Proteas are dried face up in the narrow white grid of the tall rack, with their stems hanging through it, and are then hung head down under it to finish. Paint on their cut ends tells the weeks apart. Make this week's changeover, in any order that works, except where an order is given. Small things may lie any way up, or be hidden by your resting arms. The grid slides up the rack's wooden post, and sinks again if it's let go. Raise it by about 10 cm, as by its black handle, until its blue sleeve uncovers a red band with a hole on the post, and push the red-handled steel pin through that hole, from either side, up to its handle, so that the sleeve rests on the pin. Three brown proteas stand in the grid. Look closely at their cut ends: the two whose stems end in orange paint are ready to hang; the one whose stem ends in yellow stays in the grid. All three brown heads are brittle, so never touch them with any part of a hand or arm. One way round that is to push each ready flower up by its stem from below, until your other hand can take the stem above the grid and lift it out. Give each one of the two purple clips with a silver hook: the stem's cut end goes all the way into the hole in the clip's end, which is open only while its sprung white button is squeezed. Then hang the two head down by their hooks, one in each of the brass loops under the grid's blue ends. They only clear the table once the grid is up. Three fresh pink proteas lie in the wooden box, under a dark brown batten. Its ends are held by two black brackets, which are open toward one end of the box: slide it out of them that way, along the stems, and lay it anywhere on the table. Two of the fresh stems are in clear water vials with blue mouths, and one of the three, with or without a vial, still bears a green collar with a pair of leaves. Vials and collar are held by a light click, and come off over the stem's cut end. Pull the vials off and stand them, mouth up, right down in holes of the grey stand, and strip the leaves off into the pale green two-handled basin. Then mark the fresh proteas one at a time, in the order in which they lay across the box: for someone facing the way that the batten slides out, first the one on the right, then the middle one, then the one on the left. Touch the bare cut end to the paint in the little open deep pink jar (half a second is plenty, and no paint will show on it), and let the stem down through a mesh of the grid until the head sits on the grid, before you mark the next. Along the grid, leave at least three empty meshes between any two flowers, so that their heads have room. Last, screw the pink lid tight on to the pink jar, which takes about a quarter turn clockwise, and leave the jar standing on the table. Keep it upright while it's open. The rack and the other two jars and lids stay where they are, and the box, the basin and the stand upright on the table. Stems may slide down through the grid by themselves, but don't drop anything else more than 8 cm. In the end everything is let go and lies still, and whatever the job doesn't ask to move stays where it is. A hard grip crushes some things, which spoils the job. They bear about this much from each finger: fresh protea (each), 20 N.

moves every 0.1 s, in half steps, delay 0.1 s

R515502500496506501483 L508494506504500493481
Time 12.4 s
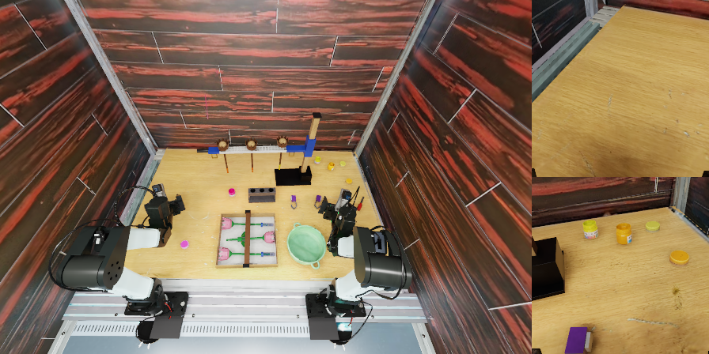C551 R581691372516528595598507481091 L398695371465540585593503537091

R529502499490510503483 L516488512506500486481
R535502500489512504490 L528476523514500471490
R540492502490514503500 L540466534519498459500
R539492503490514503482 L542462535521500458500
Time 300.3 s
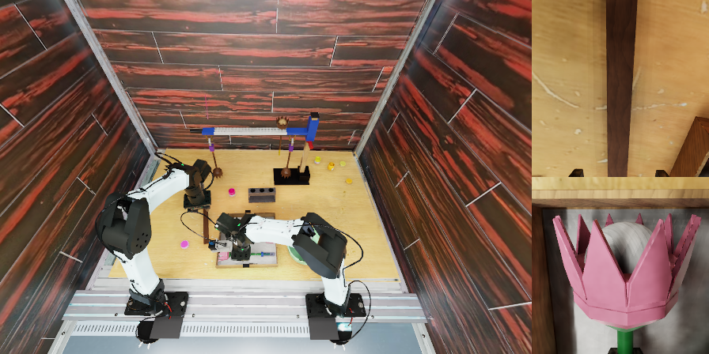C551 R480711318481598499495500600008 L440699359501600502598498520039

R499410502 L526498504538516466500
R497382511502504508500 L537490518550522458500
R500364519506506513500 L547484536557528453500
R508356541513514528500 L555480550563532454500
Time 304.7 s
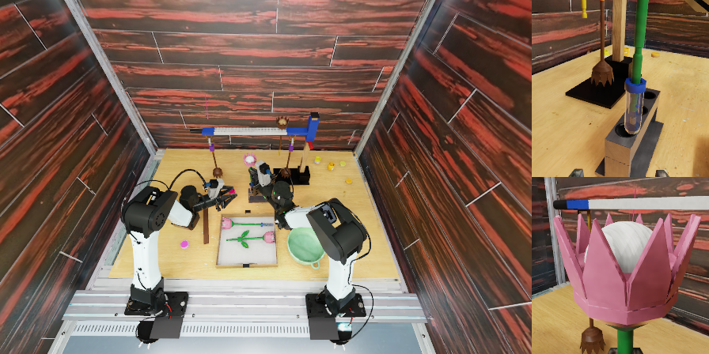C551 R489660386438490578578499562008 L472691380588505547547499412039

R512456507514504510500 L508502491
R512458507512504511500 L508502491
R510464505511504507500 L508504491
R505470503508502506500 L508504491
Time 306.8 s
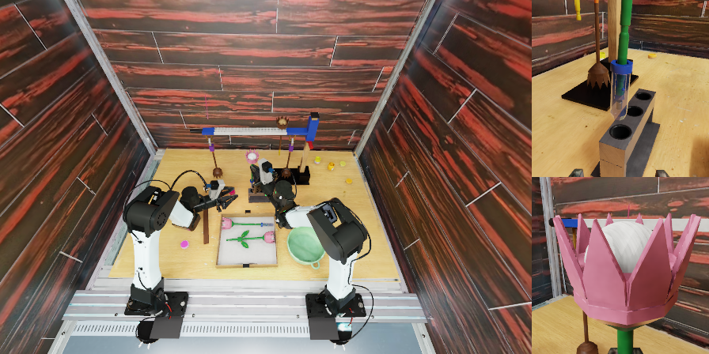C551 R490656387440483578579500561008 L473691379589503546546500411039

R497482497
R497492497502500499500
R497498497
R497498497
R497498497
R497498497
R497498497
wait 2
R502504501499500498500
R505510503
R505514503497500497500
R502520499494500495500
R504526501494500495500
R504526501494500495500
R502526499494500495500
R502524501494500495500
R502524501494500495500
R502524501494500495500
R502524501494500495500
R502524501494500495500
R502522501494500495500
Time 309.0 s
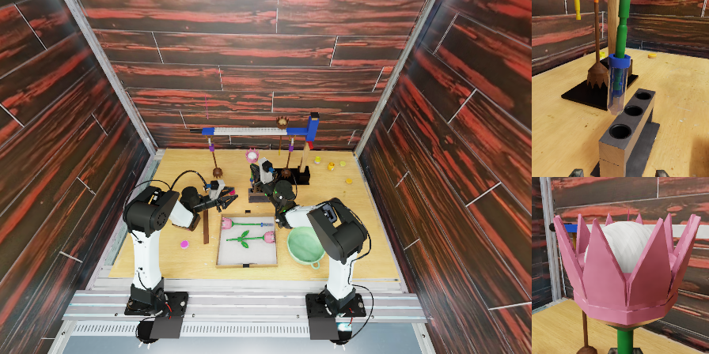C551 R491656387440483578580500561008 L473691379589503546546500411039

R502518501496500495500
R500512500
R500508500
R499508498
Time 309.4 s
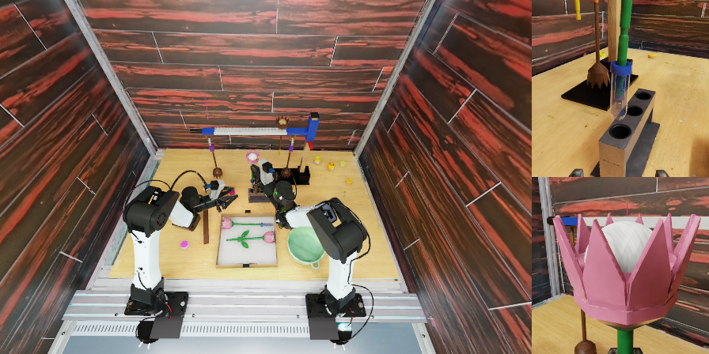C551 R491657387440484579580499560008 L473691379589503546546500411039

R499508498
R499508498
R500506500
R500506500
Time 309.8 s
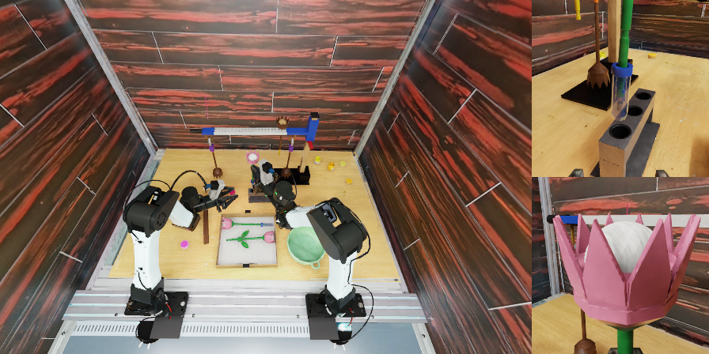C551 R491658387440485579580499560008 L473691379589503546546500411039

R498506501
R498504501
R498504501
R498504501
R498504499
R498504499
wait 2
R499510502
R498518507499502498500
R499526509497504497500 L503504503498500501500
R499526509 L509508508496498501500
R498522507498502499500 L523508514
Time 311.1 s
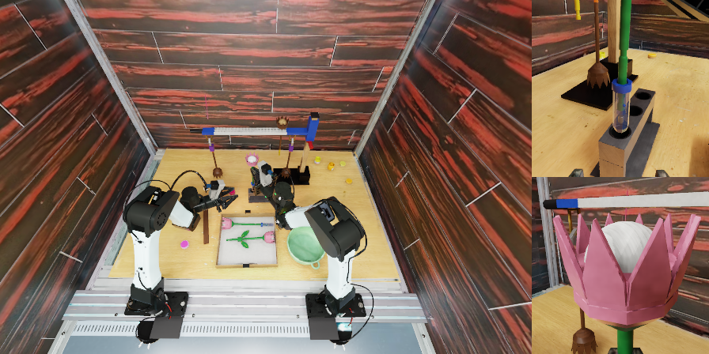C551 R491663388440489579580499560008 L473691379589504546546500411039

R497522505498502499500 L538506522496498499500
R497524505495500497500 L555500536
R499520504 L562496544
R499512502 L545498538496494499500
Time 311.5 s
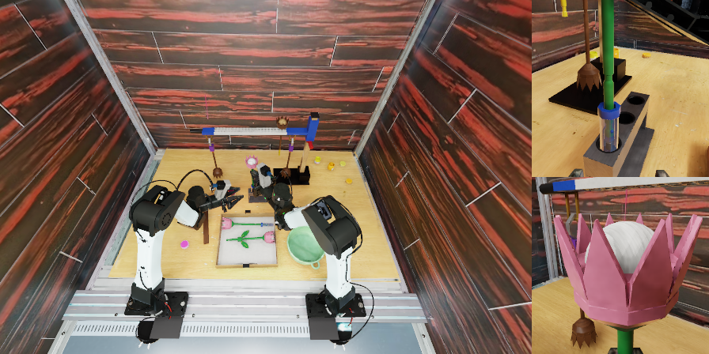C551 R490666389440491579580499560008 L482692381590503543543500410039

R501506502 L538500536494492500500
L529504535494492500500
L527504534496492499500
R501496502 L526502530496494499500
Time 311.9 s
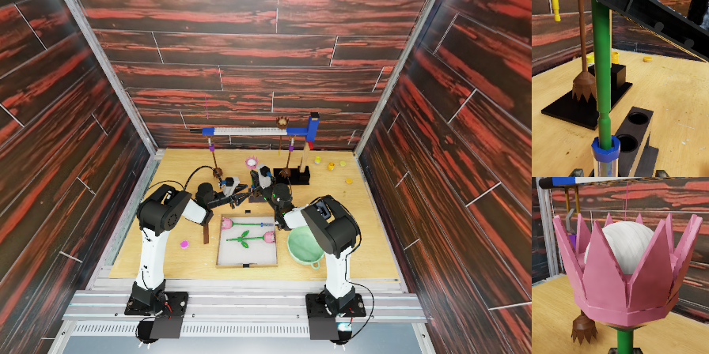C551 R490667389440492579580499560008 L489692385590504544544500410039

R500494500 L523502527496494501500
R502492499 L521500527496494501500
R502492499 L515498523498494501500
R502492499 L513500521498494501500
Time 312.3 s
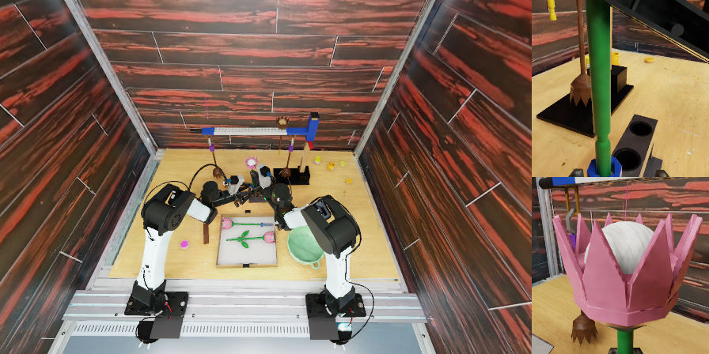C551 R490667389440492579580499560008 L492692386590504544544499410039

R502492499 L511502522498494501500
R502492499 L508500520
R502492499 L505498517
R502492499 L502498514
